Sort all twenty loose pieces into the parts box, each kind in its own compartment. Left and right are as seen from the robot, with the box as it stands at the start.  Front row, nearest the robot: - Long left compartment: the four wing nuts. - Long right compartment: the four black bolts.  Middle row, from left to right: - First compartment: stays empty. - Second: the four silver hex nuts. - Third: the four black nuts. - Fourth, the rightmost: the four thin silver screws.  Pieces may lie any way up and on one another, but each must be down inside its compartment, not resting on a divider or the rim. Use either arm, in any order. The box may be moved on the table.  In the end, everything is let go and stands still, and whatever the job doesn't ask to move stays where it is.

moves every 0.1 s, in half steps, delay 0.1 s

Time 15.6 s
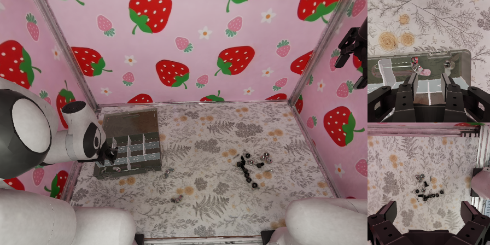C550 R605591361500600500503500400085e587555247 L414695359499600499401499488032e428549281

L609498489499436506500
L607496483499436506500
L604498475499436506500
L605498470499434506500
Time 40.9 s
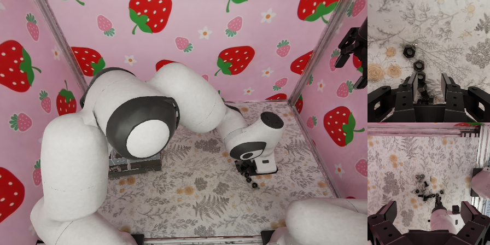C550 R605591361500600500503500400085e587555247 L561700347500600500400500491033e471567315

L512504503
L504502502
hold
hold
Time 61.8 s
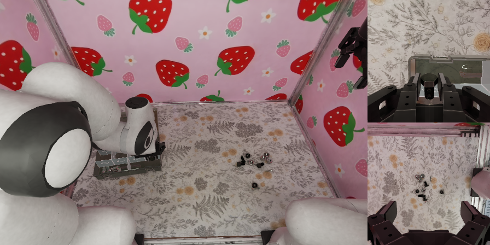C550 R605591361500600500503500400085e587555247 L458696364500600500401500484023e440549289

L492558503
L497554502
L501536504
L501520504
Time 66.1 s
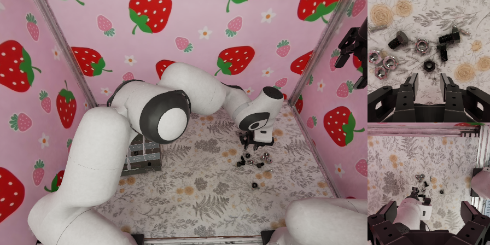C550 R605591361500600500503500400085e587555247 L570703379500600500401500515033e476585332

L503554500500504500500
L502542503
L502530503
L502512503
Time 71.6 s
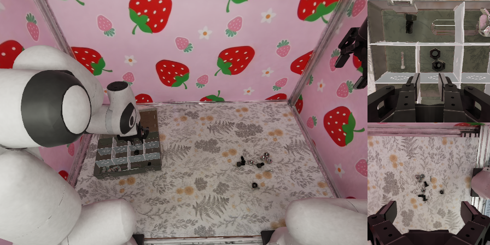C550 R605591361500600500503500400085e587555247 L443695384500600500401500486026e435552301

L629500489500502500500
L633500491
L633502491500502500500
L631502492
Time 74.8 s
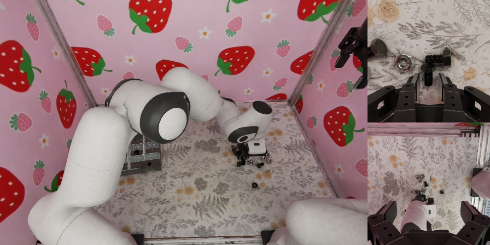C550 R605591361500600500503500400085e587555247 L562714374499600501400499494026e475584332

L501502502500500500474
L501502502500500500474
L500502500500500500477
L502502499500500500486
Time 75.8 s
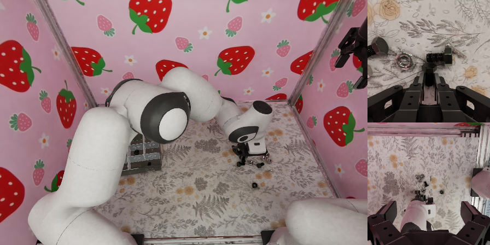C550 R605591361500600500503500400085e587555247 L562712374499600501400499494011e474582331

L442412493
L416426490
L383460487
L370478487
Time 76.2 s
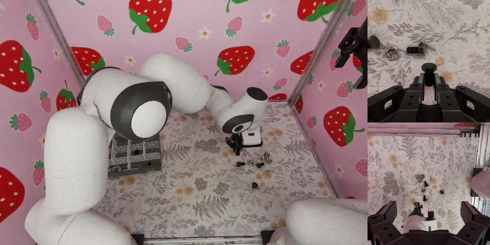C550 R605591361500600500503500400085e587555247 L550696374498600501400499494011e464570324

L364494484
L366496485
L366496485
L365496486
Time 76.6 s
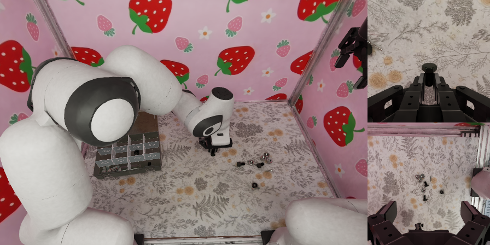C550 R605591361500600500503500400085e587555247 L521695372499600501400499494011e452559313

L365496486
L368496486
L366496485
L366498487
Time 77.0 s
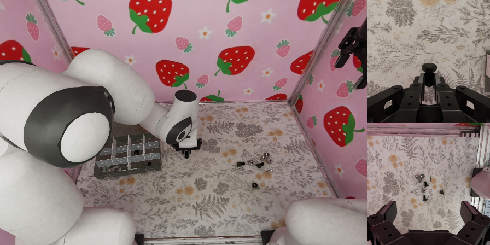C550 R605591361500600500503500400085e587555247 L493694369499600500400499494011e445552300

L364498489
L364498489
L366498487
L367498489
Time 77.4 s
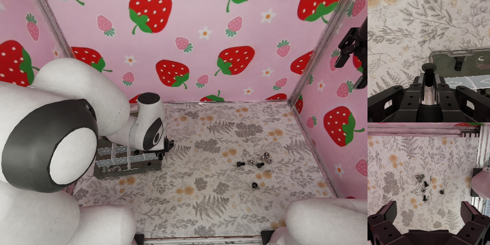C550 R605591361500600500503500400085e587555247 L464694367499600500400499494011e442550290

L388506491
L410514492
L448532494
L470548497
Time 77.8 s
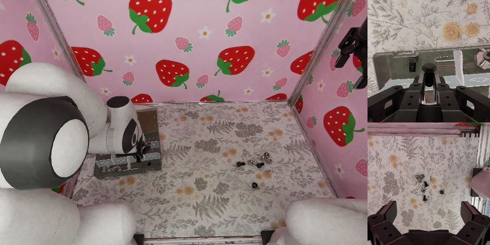C550 R605591361500600500503500400085e587555247 L443696365499600501400500494011e439549288

L493558500
L497556502
L497536502
L497520502
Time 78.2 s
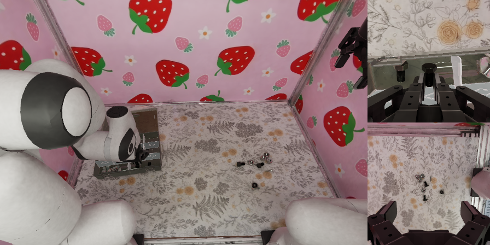C550 R605591361500600500503500400085e587555247 L441707365500600500400500495011e435552301

L498504501500498500514
L500500500500498500506
L499500498499500498506
hold
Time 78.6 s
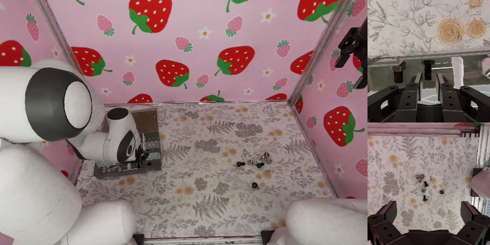C550 R605591361500600500503500400085e587555247 L440709365500600501400500494018e434552304

hold
hold
hold
L500488500
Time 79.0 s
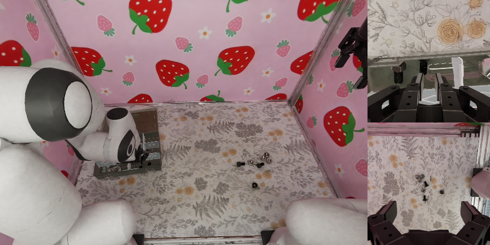C550 R605591361500600500503500400085e587555247 L440709365500600500400500494017e434552303

L500476500
L504446499
L508430497500498500500
L534440495500492500519
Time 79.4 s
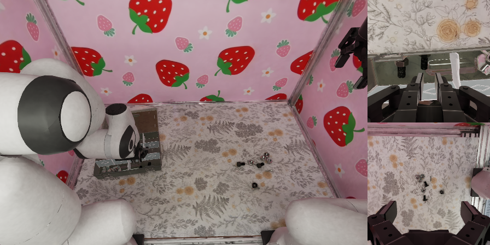C550 R605591361500600500503500400085e587555247 L441702366500600500400500493017e436551296

L559464496500486500519
L597490500500476500516
L617498503500470500507
L631500502498468501500
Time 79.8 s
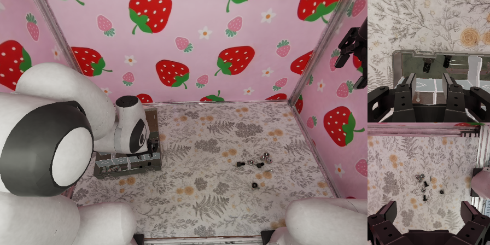C550 R605591361500600500503500400085e587555247 L455695366500600501402500480036e441549287

L631502502500466500500
L628500505500466500500
L628502502500466500500
L630504503498466501500
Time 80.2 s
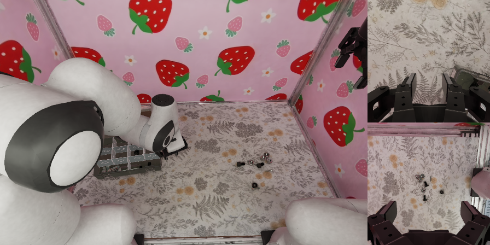C550 R605591361500600500503500400085e587555247 L483695366500600501410500456036e445551294

L629502506500468500500
L628502505500468500500
L627502503498466501500
L628502502498466501500
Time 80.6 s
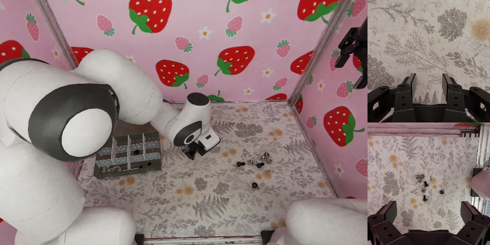C550 R605591361500600500503500400085e587555247 L510695366500600500424500435036e448555307

L630502508498466501500
L626504506501466502500
L628504505501468502500
L629512506501468502500
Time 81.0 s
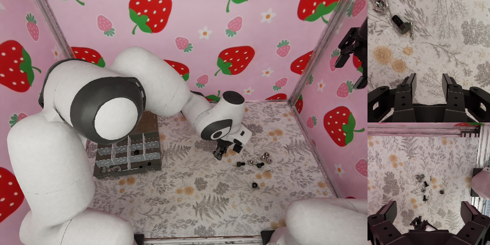C550 R605591361500600500503500400085e587555247 L538695367500600500444500417036e457563318

L629518506500466503500
L616528508500470503500
L604530505501476502500
L566520505501482502500
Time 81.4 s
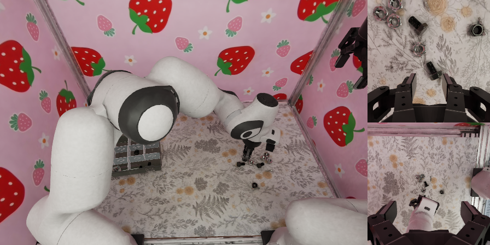C550 R605591361500600500503500400085e587555247 L563700367500600500464500407036e470574325

L541512505501490502500
L512502503
L504502502
L500502497
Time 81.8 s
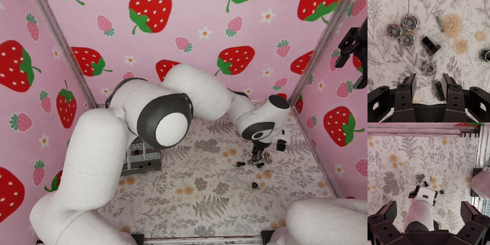C550 R605591361500600500503500400085e587555247 L571702368499600500471500404036e477580327

hold
hold
hold
hold
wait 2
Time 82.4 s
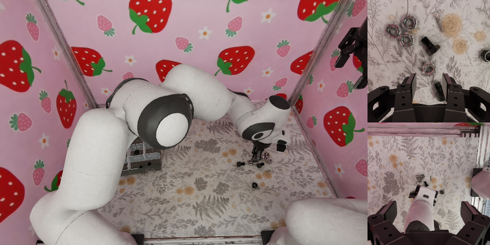C550 R605591361500600500503500400085e587555247 L571702368499600500470500404036e477580327

L500516500499494498500
L500530500499488498500
L500548497499490498500
L502554499500494500500
L503542500
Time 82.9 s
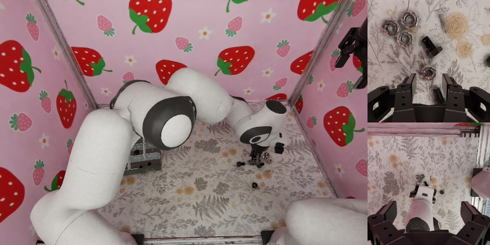C550 R605591361500600500503500400085e587555247 L571709368500600499477499403036e478583328

L502532503
L501516502
L500508500
L502502499500500500464
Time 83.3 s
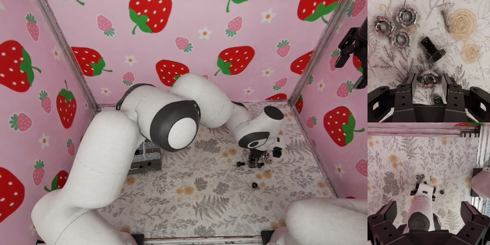C550 R605591361500600500503500400085e587555247 L571715368499600500478499403036e481586329

L501502502500500500464
L501502502500500500467
L500502500500500500476
L500502500500500500478
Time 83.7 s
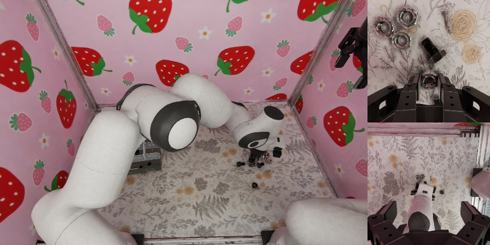C550 R605591361500600500503500400085e587555247 L571715368500600500478500403023e480586329

L500502500500500500478
L500488500500500500478
L500476500
L492442499
L482416499498504501490
L447412499498512501490
L423424500499516498490
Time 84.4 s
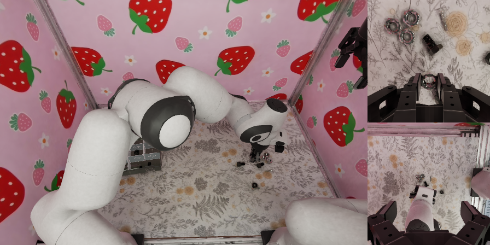C550 R605591361500600500503500400085e587555247 L569703368499600500475500403023e476579326

L392458496499522498490
L378478494499526498490
L374494489499526498490
L378496486498528497490
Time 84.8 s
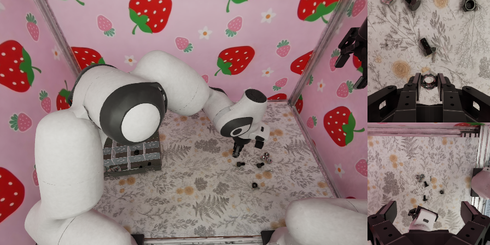C550 R605591361500600500503500400085e587555247 L547695368499600500459499409023e463566320

L378494484499528498490
L378494484499526498490
L378494484502526499490
L377496482500528497490
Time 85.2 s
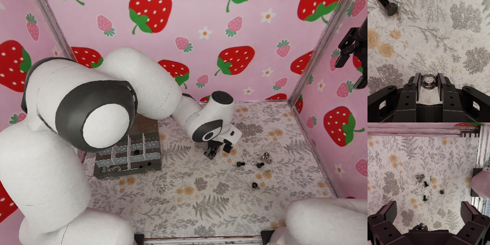C550 R605591361500600500503500400085e587555247 L521695366499600500441499419023e452557310

L378496484500528497490
L378498486499526498490
L378498491500526500490
L378498494502528499490
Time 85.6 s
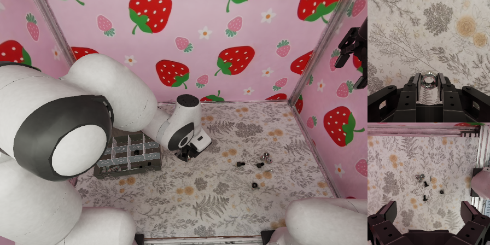C550 R605591361500600500503500400085e587555247 L495694363499600499426499433023e446551296

L376496500502528499490
L372498503502526499490
L374498509500526500490
L374498514500528500490
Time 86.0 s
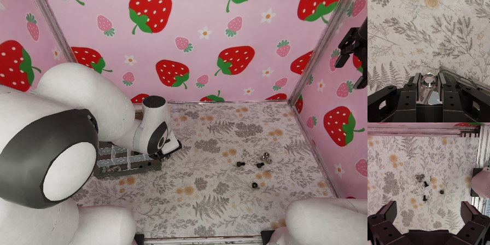C550 R605591361500600500503500400085e587555247 L469694363499600500414499450023e443549287

L371498524500528500490
L370498529500528500490
L370500539500526500490
L371500548500526500490
